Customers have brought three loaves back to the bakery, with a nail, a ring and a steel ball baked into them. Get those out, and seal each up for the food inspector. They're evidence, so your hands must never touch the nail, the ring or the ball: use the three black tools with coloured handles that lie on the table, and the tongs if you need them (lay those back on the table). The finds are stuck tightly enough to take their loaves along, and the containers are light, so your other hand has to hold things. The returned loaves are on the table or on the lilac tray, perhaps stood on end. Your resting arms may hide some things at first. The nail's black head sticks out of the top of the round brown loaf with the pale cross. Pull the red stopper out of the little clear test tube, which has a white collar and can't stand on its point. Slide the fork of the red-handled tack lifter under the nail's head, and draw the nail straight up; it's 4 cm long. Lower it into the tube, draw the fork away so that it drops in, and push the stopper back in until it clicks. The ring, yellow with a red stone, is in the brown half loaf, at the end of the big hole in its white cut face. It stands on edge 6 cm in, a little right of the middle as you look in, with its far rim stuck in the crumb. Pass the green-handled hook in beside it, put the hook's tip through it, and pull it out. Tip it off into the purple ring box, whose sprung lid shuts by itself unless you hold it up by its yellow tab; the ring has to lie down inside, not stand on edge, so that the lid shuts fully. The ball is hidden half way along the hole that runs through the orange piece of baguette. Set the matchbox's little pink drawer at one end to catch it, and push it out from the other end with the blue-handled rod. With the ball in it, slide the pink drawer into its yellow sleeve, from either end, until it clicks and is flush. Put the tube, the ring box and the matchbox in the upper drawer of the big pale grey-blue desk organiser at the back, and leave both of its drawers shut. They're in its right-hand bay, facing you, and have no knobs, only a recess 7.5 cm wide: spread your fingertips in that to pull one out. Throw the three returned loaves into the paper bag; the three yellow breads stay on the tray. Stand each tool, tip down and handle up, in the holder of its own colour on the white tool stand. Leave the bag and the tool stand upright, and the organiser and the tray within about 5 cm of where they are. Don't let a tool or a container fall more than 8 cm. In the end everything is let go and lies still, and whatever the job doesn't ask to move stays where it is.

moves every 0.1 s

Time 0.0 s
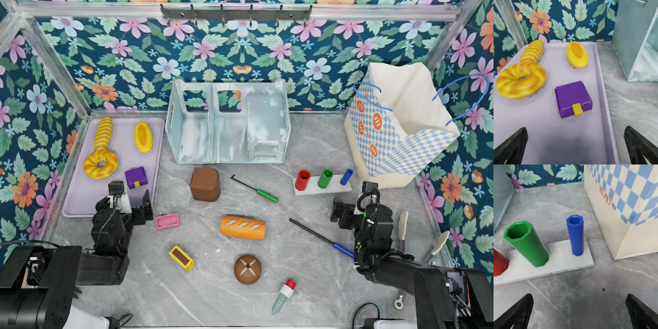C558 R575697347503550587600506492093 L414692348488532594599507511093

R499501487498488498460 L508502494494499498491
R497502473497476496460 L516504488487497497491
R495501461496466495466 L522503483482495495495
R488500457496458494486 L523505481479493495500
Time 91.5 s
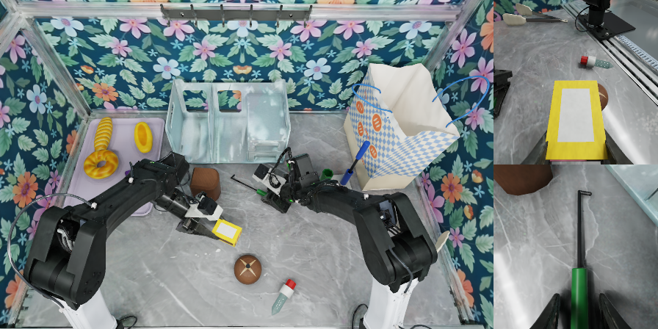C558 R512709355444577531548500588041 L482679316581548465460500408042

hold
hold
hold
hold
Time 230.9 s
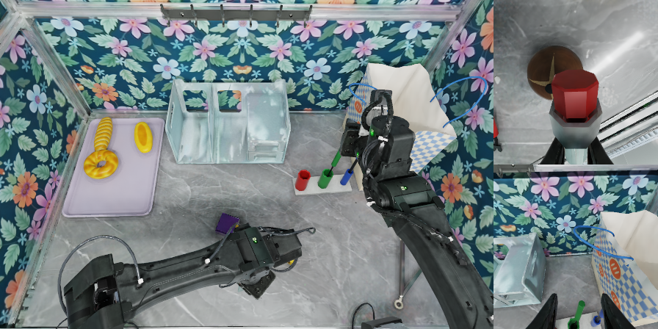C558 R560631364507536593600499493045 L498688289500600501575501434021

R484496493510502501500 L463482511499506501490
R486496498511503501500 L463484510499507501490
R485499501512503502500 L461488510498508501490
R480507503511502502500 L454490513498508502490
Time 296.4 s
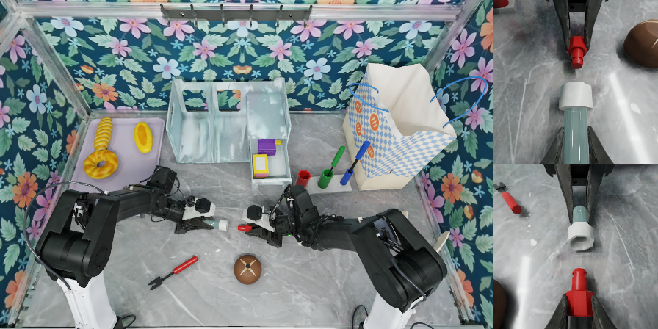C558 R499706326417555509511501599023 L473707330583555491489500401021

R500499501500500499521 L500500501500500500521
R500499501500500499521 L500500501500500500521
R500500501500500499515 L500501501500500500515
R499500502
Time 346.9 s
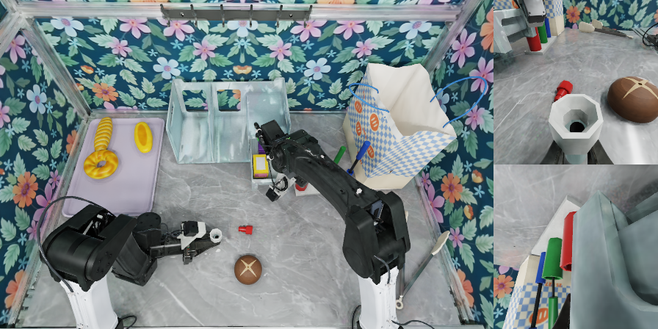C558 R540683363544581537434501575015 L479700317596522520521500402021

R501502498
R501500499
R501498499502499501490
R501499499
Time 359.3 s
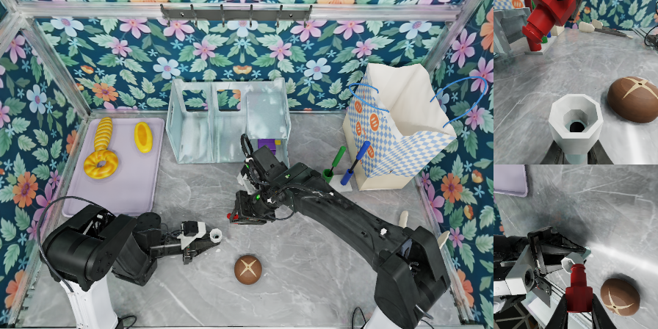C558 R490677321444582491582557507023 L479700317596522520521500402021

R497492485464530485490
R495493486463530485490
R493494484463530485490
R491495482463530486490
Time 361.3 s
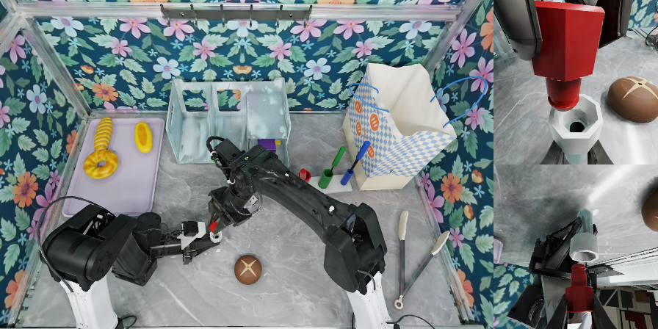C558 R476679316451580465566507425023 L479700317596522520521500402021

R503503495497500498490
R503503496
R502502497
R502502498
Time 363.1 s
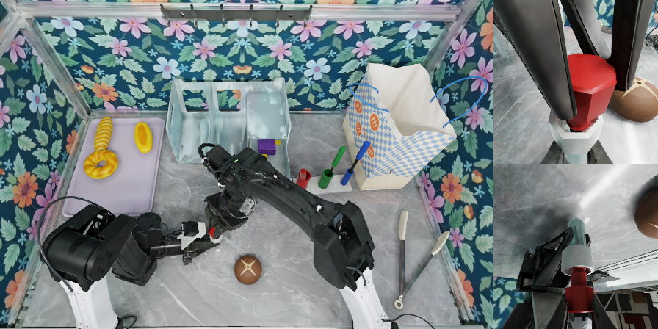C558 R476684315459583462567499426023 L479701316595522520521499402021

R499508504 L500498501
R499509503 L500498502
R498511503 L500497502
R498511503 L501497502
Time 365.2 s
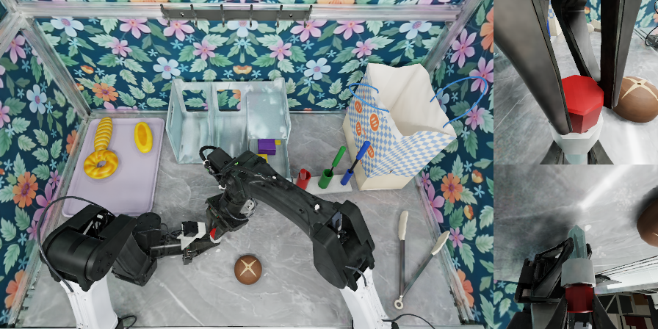C558 R476687315459583462567499426023 L479700317596522520521500402021

hold
hold
hold
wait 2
R500501500501500500540
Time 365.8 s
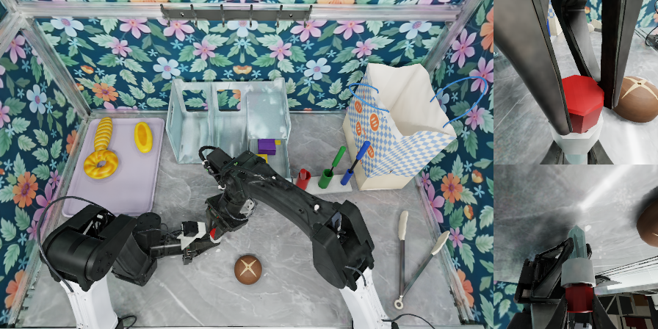C558 R476687315460584463567499426030 L479700317596522520521500402021

R500501500501500500540
R500500501501500501540
R503497504501501501531 L499506495497501501490
R504497505501501501524 L499507494496501501490
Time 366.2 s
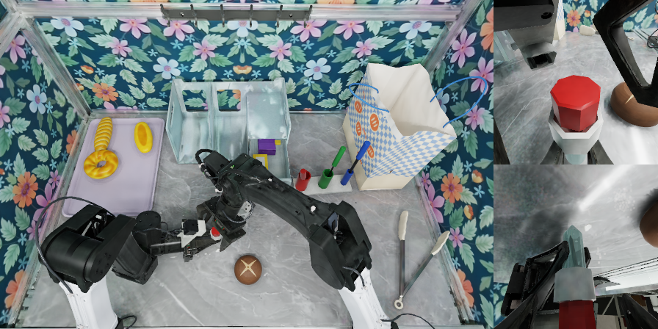C558 R475688314461584462568499427087 L479698318596520521521503402021

R503496504500501501509 L499507494496500501490
R503496503 L499507494496501501490
R502496503 L499506496496500501490
R502496501 L499505498
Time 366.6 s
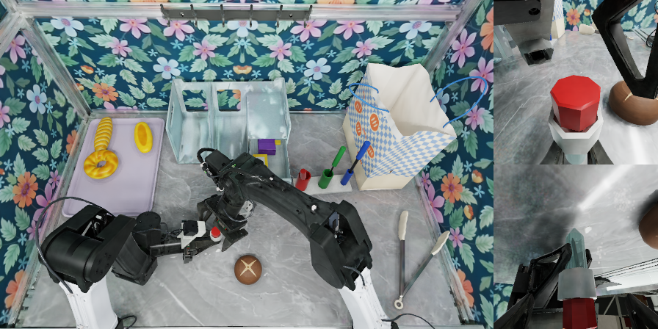C558 R476688315460584462567499426092 L479699317596521521521502402021

R500496500 L499504497
R500496499 L499504498
R504487503 L500503498
R508478507 L500502499
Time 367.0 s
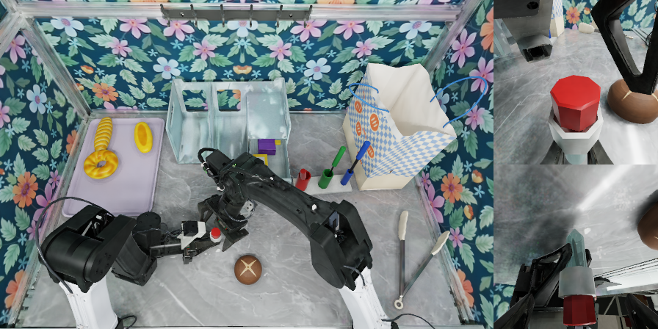C558 R476688315461584462567498426092 L479700317596521520521500402021

R514471509502499500500
R517468509503498499500
R526474500506495493500
R534478494510493488500
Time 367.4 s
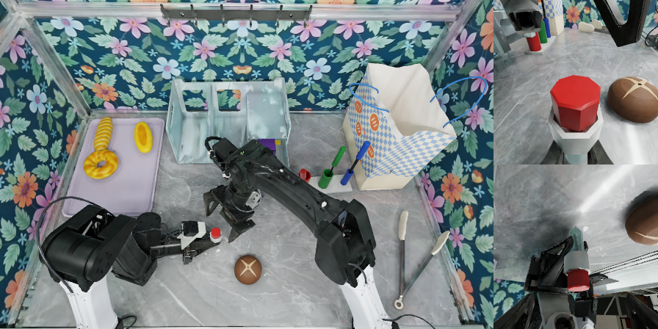C558 R481682318463586464567498426092 L479700317596522520521500402021

R545483486516489482500
R554486482521487478500
R556495477525485473500
R552502475527484472500
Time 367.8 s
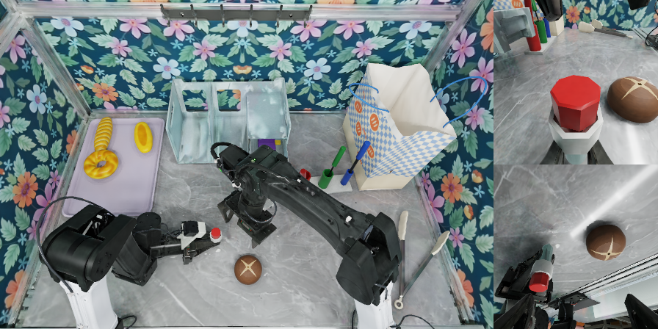C558 R496678312484596478575497434092 L479700317596522520521500402021

R537513477531484473500
R524521481534484475500
R505528485538485479500
R491533487540486483500
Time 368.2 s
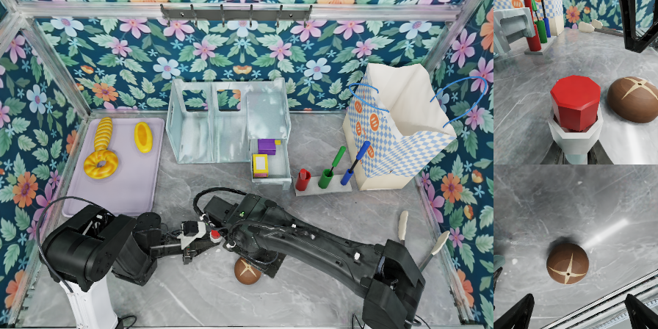C558 R504686299511599504586492450092 L479700317596522520521500402021

R482535488542487486500
R477534489543488489500
R482521500534494494500
R489512510523499497500
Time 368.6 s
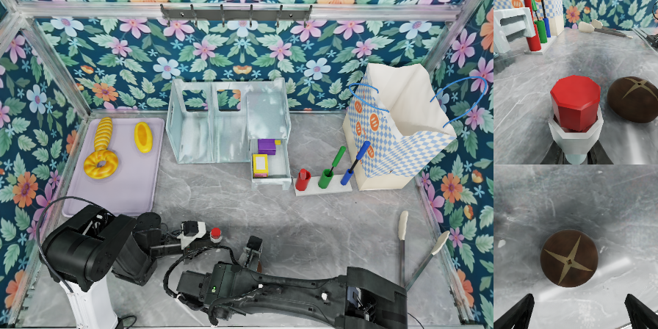C558 R498696289518592536593496464092 L479700317596522520521500402021

R497502517515503499500
R500498516511503499500
R501499511508502498500
R501500509507501498500
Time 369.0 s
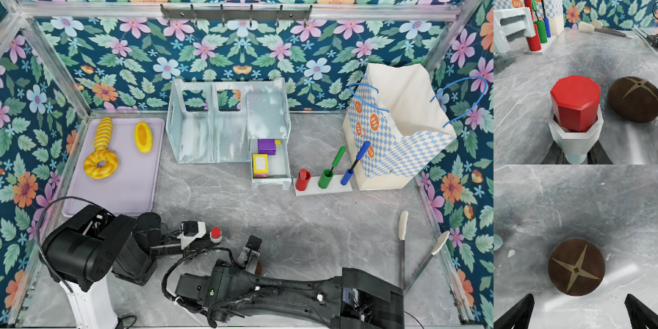C558 R498696292518589543592500461092 L479700317596522520521500402021

R501501507505501498500
R501501505503500498500
R500500502
hold
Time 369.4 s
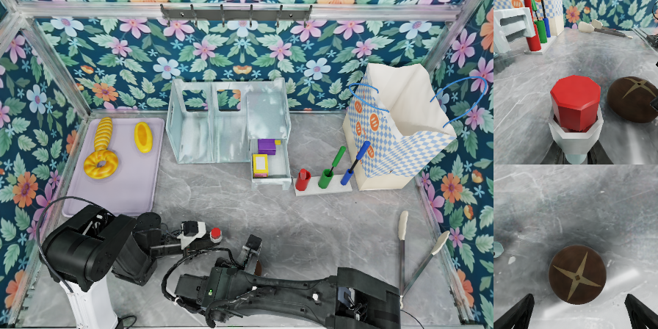C558 R498697294520587546592500461092 L479700317596522520521500402021

hold
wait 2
R501507504
R502515508500498500500
R503522511 L503487504499499501490
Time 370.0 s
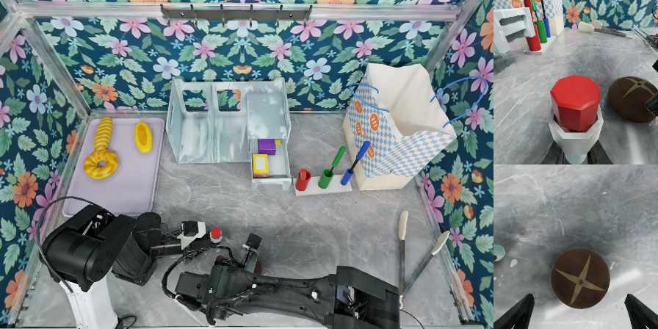C558 R498698295519587546592501460092 L479700317596522520521499402021

R505527511499497499500 L506475507497497502490
R504527510499497499500 L512460516493493503490
R502525509500497500500 L518453525489488505490
R501518505 L523455533482483508490
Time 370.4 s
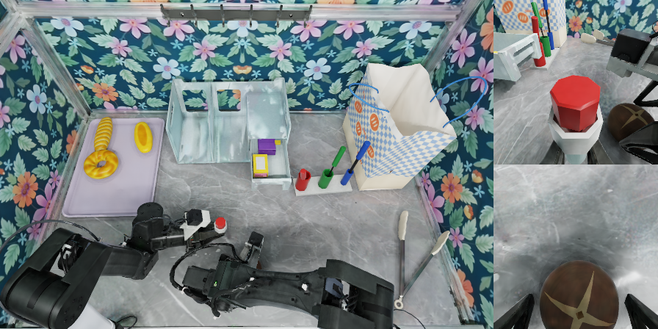C558 R500705298520587546592500461092 L484685320595522522523498403021

R500511503 L523461536475479511490
R500505501 L523464539471475512490
R501504501 L522464539469473514490
R503504500 L521465540469472514490
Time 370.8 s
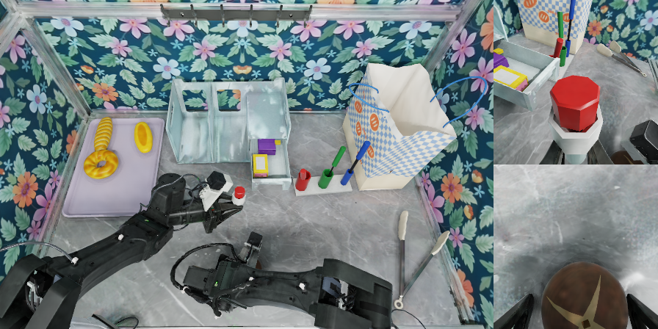C558 R499707299518587546592501462092 L495669332589535531539479410021

R503504500 L520464540470471515490
R503503500 L521477542472468515490
R502501500 L522494544472466516490
L523515545474463517490
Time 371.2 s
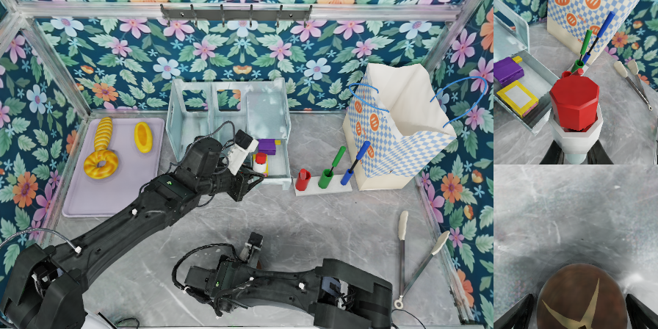C558 R499707299519587546593500463092 L507658345576551540561464430021

L523523549478461518490
L521523548483461517490
L519519547487462516490
L512513540490466514490
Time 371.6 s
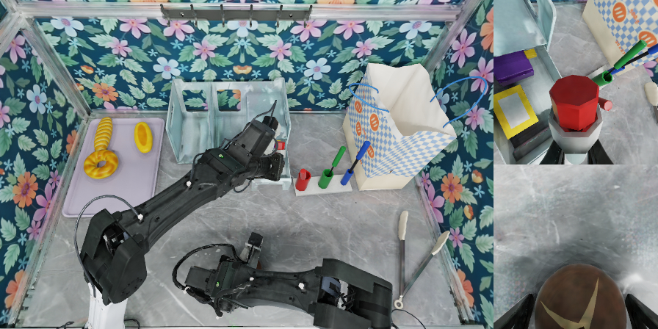C558 R500708299519587546593500463092 L519666358556568547582463456021

L507508535492469513490
L495504521495477511490
L487501509497484509490
L480500499498490508490
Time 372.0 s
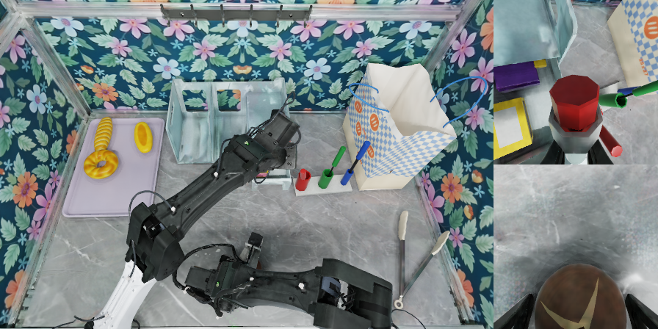C558 R500708299519587546593500463092 L524670367539577551592468478021

L485494500501493505490
L490489503503495503490
L492487504504496502490
L494487503504497501490
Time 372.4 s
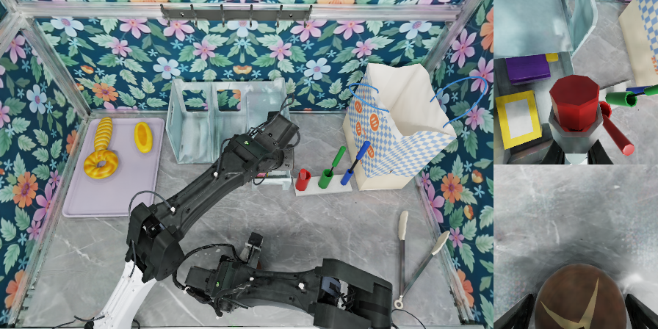C558 R500708299519587546593500463092 L521671366535579551594471482021

L497487503504498500490
L498489502503499500490
L500489501
L501490500
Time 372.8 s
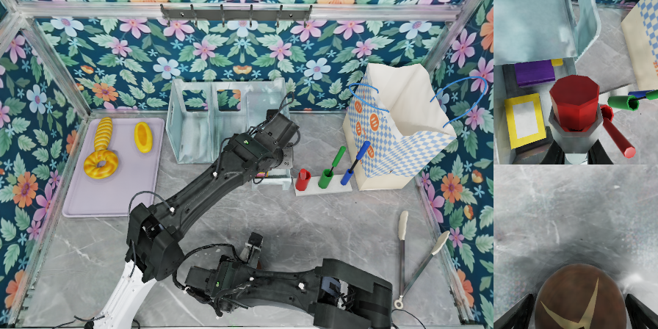C558 R500708299519587546593500463092 L521670367533578554594472483021

L501493499
L500497498
L500497498
L500497499
L500498499
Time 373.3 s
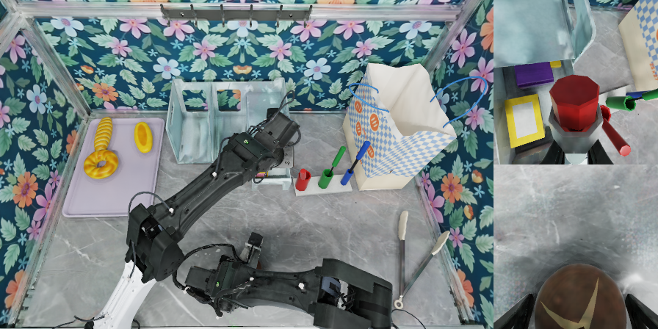C558 R500708299519587546593500463092 L521669367533577554594472483021

hold
hold
hold
hold
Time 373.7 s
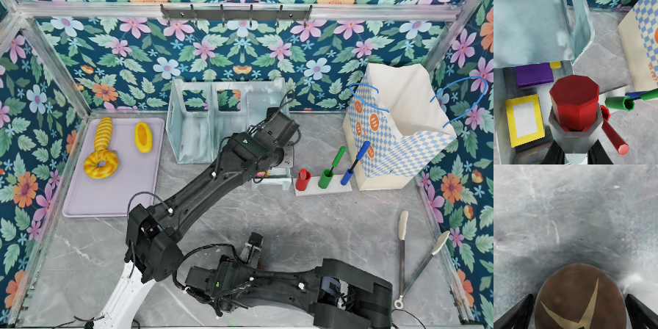C558 R500708299519587546593500463092 L521668367533577554594471483021

hold
L500502499
R500500500500500500472 L505505496494508494490
R500500500500500500472 L511508493489515487490
R500500500500500500484 L511512493487518485490
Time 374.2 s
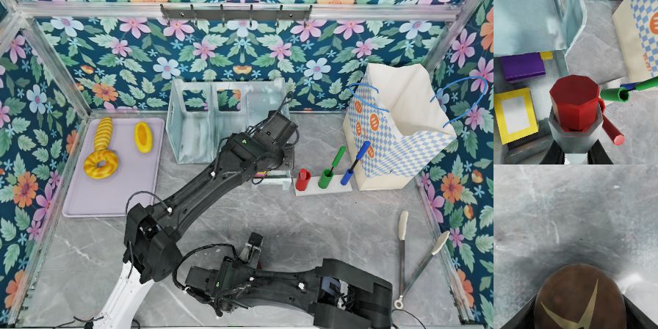C558 R500708299519587546593500463076 L522670365541579546591466478021

R499499500500500500489 L508513497487517485490
R500500500500500500489 L504516503491511490490
R500500500500500500489 L503519505495507494490
R502486501 L504526504497504498490
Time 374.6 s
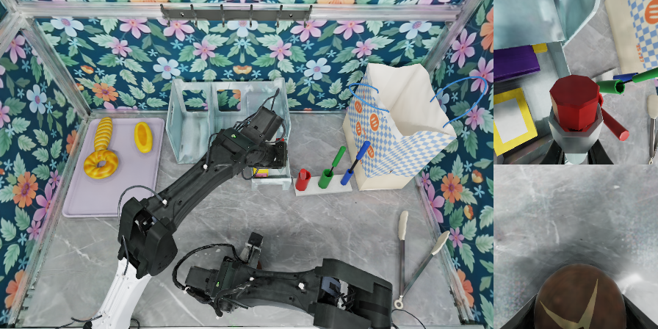C558 R500708299519587546593499463076 L521673365550579536587456475021

R505472503 L503532503497503500490
R513461508502499500490 L504530503498502500490
R519454513503499501490 L504529503
R527455517505498499490 L504523504
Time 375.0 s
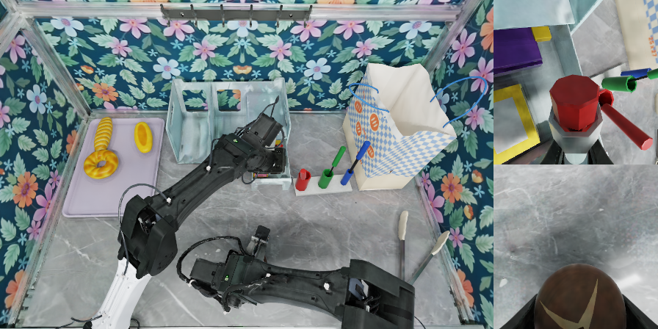C558 R504697301517586548592503462076 L521680364549580534587457476021

R535459519505498497490 L504517504
R540465519505497495490 L505508506
R541466520505496494490 L504508505
R539465521505496495490 L503509504
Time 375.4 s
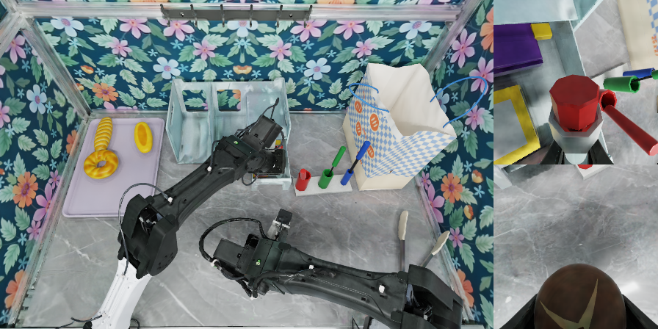C558 R515684308518583552592504462076 L521680365550580535587457476021

R538465521505495495490 L503510504
R537465521505495495490 L503510502
R537466521505495494490 L501511502
R536467521505495494490 L500512501
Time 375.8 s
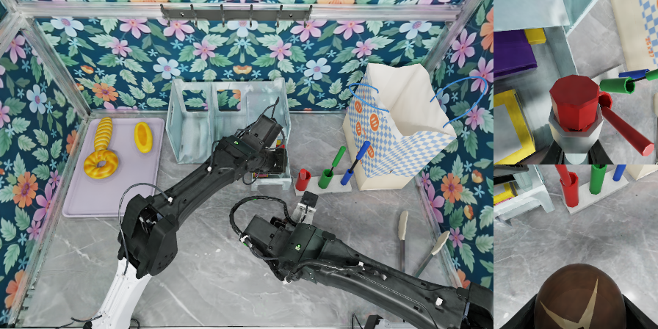C558 R528672315519580557593505463076 L522680365552578535585455474021

R535467522506495495490 L499512501
R533466523506494495490 L498511501
R532465524506494496490 L498507501
R530465526506494496490 L499502501
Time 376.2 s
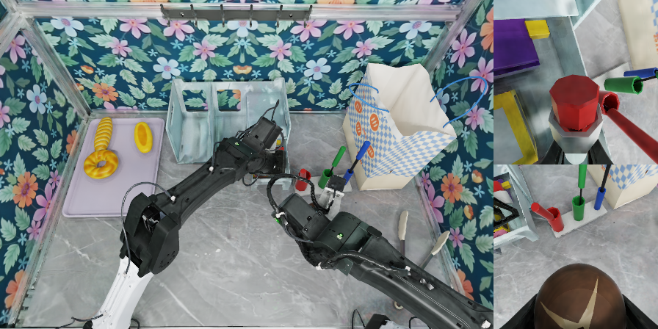C558 R543663321523577560593501463076 L522683365551579533586456474021

R527462528507493498490
R524458531508492500490
R523455534509492502490
R523454537510491502490
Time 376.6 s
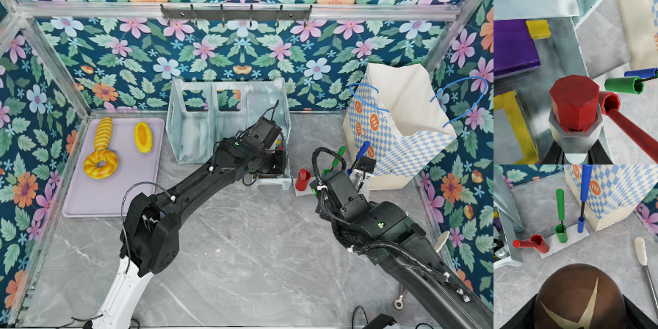C558 R555655327527573563593498462076 L522683366551579533586456475021

R523454541511490502490
R524454546512488502490
R525452550514488502490
R524453556515487502490
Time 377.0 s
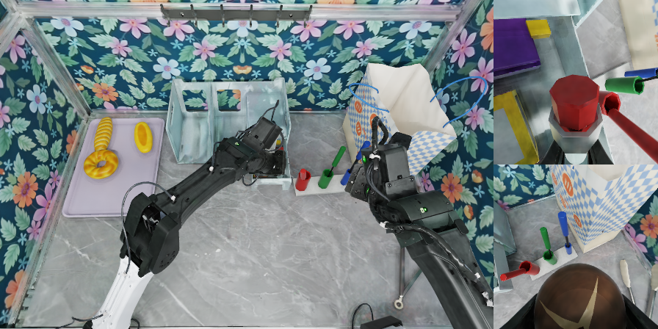C558 R572643337528569567592499462076 L522683366551579533586456475021

R522456562515486501490 L500498500
R522460567516486501490 L500498500
R522460569517486500490
R523458571519486500490
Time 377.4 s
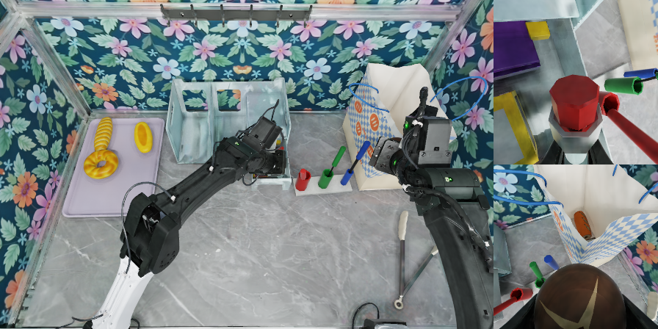C558 R585638352526566570594501465076 L522683366551579534586456474021

R523456572520486499490
R523457574520487499490
R523459573520488498490
R520463573520489497490
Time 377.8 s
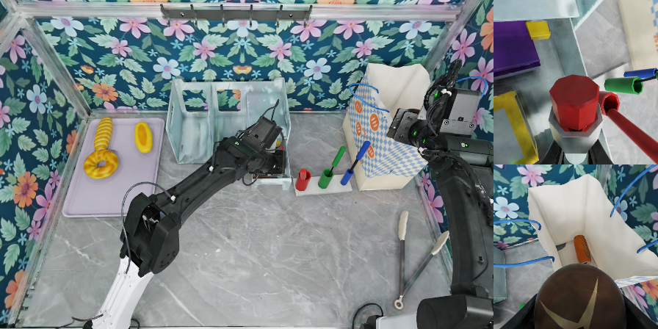C558 R596633369523560576595503469076 L522683366551579533586456475021

R519466571519490496490
R516471569518491495490
R515474568517491494490
R512480562516492493490
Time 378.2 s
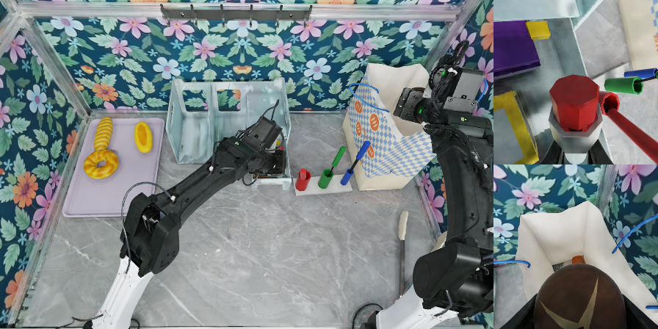C558 R603633386523555580596501472076 L522683366551579533586456475021

R511484558516493493490
R505482542515494495490
R501476530515495496490
R499470520514495497490
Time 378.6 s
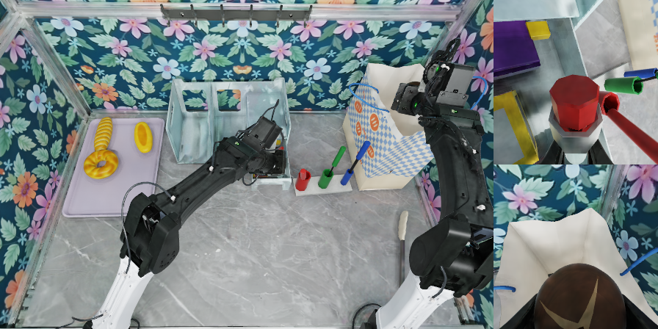C558 R605637395523554581596498473076 L522683366551579533586456475021

R498467518514495498490
R497469517514495498490
R497471517513495498490
R498476515511496499490
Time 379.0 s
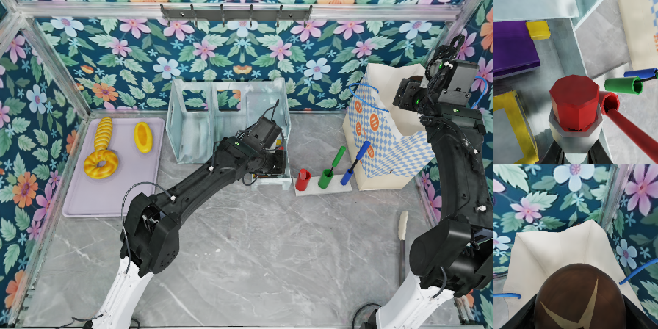C558 R605633396522549585597499475076 L522683366551579533586456475021

R498482512509497499490
R499489509506498499490
R500496505503499499490
R501500503
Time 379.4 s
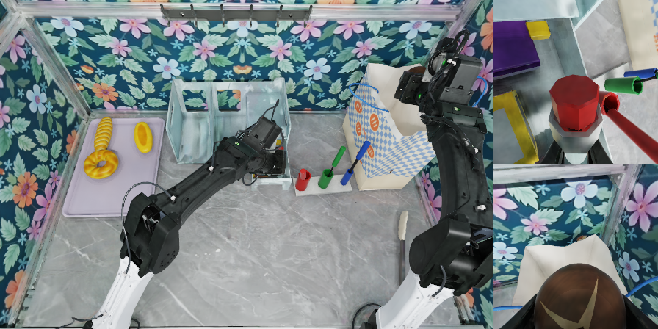C558 R605629399520543588597500478076 L522683366551579533586456475021

hold
hold
hold
hold
hold
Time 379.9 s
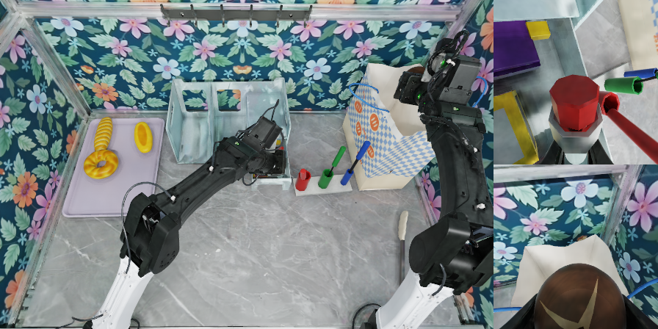C558 R605630399520543588598500478076 L522683366551579533586456475021

R500499499500501500518 L500500500500500500514
R500500499500501500518 L500500499500500500509
R500500499500500500513 L500500499500500500506
hold
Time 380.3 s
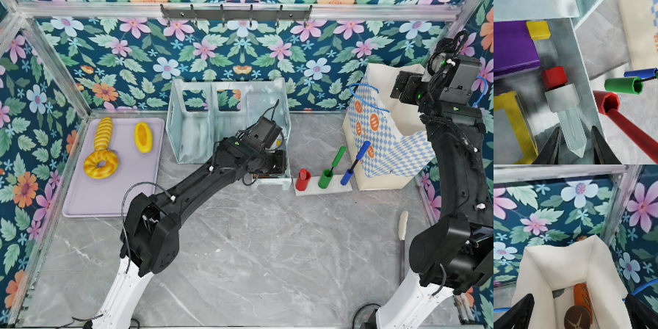C558 R605629399520543588597500478092 L522683366551579533586456475030

hold
hold
hold
hold
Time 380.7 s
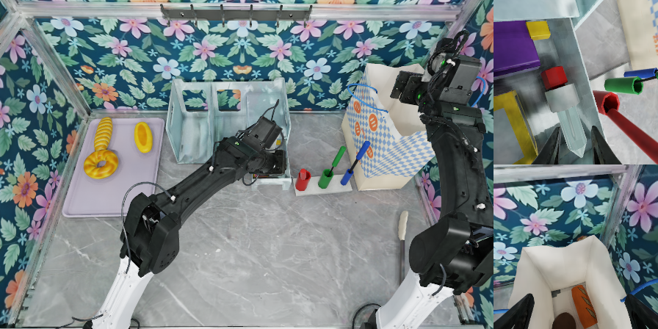C558 R605629399520543588597500478092 L522683366551579533586456475030

hold
R496496485 L494488497
R493492472 L489477493
R486490459 L484468490
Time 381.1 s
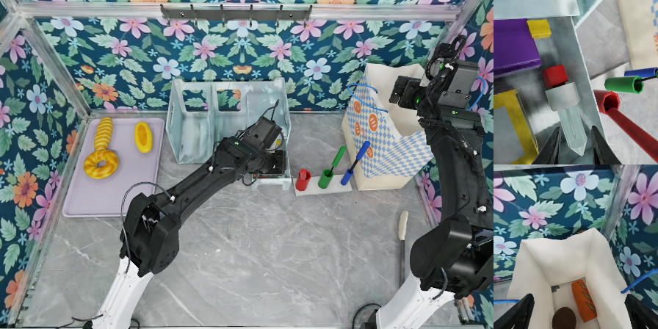C558 R604632397520545587597500478092 L522683365551580533586456475030

R480479454501500500500 L480459488500500501500
R482477463 L482462490
R477484467501498500500 L478470489499499502500
R471499468497498501500 L474478488498499504500
